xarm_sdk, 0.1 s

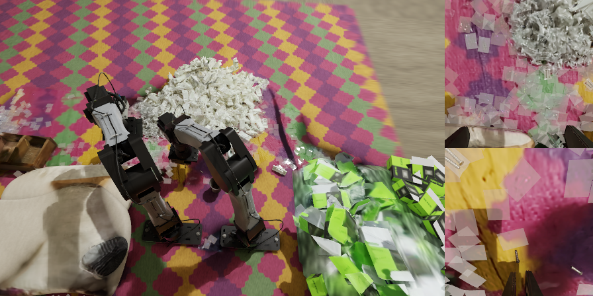R 256 121 37, 3 2 -100, -2 -100 -2, 11. L 309 329 131, 31 4 -95, 17 -99 2, 88. Camera -179 -30 907, 51 1 -86, 7 -100 2
right.set_servo_cartesian([256.4, 120.9, 36.8, -178.6, -1.7, -1.1])
right.set_gripper_position(97)
left.set_servo_cartesian([309.1, 329.1, 130.7, 179.1, -18.3, 9.9])
left.set_gripper_position(812)

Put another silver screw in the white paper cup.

right.set_servo_cartesian([261.6, 127.1, 34.3, -178.4, -1.4, -1.1])
right.set_gripper_position(94)
left.set_servo_cartesian([309.3, 329.1, 130.8, 179.2, -18.4, 9.8])
left.set_gripper_position(811)
